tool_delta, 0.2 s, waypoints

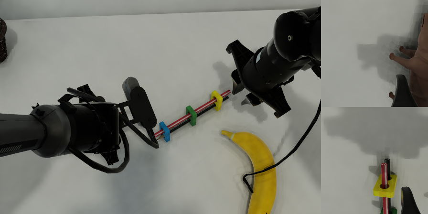R 135 507 348, -15 96 22, 53 27 -80, 21. L -142 561 316, -22 86 46, 36 51 -78, 44. Camera 587, -3 84 54, 100 4 0

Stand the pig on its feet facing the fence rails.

R500499500500500500501 L501501504501499499476
